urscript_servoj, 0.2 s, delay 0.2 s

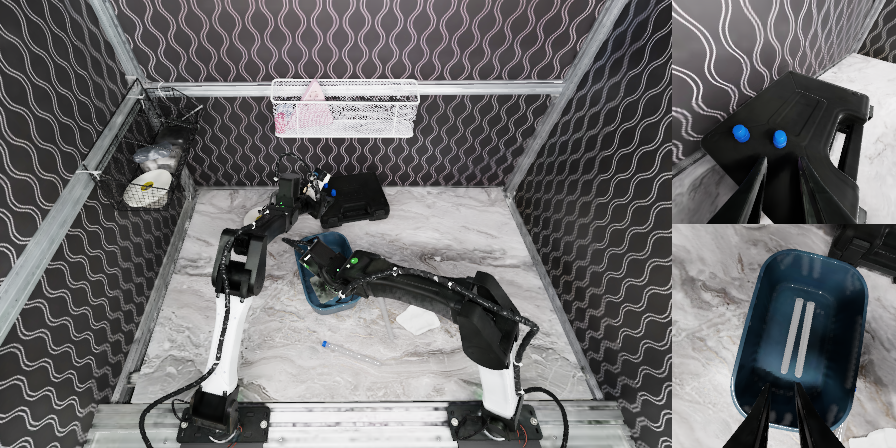R joints 56 115 92 -41 16 23, 307 72 107, 46 20 -87, 49 -87 6, 25. L joints -13 145 111 4 30 14, 631 78 79, 63 -65 -43, -71 -71 2, 34. Camera -120 54 886, 62 0 -78, -1 -100 0
servoj([0.9829, 2.0018, 1.6064, -0.7210, 0.2856, 0.3957]) # right
rq_move(188) # right
servoj([-0.2189, 2.5243, 1.9447, 0.0696, 0.5173, 0.2424]) # left
rq_move(162) # left

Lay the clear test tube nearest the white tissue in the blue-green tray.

servoj([1.0341, 1.8254, 1.4087, -0.7293, 0.1442, 0.1760]) # right
rq_move(187) # right
servoj([-0.1940, 2.4046, 1.8875, 0.0349, 0.5580, 0.2494]) # left
rq_move(160) # left
